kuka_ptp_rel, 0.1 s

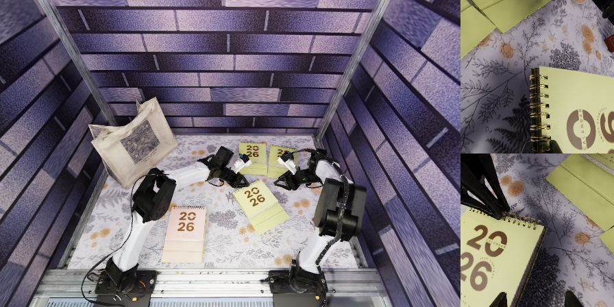R joints -15 103 71 -54 -48 -55, 357 -276 115, 26 69 -68, 72 -61 -35, 44. L joints -40 134 102 -20 39 -4, 372 -137 66, -2 -78 -63, -76 -40 52, 15. Camera -124 -55 882, 64 -1 -77, 0 -100 1

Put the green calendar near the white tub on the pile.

R: GRIP(43.6)
L: PTP_REL {A1 0.10, A2 -0.34, A3 -0.28, A4 -0.32, A5 0.09, A6 0.29}
L: GRIP(0.0)
